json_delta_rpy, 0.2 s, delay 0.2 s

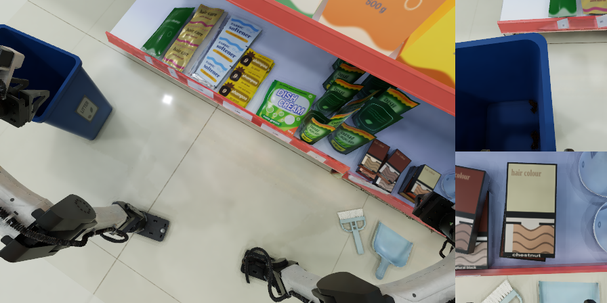R 300 -506 225, 48 -12 -87, -25 -97 0, 66. L 233 453 349, 72 2 -70, -14 -98 -17, 46. Camera 125 -35 861, 22 7 -97, 33 -95 0

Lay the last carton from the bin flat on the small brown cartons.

{"right": {"position": {"x": 0.7, "y": -0.5, "z": 0.5}, "rotation": {"roll": -0.2, "pitch": -0.2, "yaw": 0.1}, "grip": 0.71}, "left": {"position": {"x": 0.4, "y": 0.4, "z": -0.3}}}
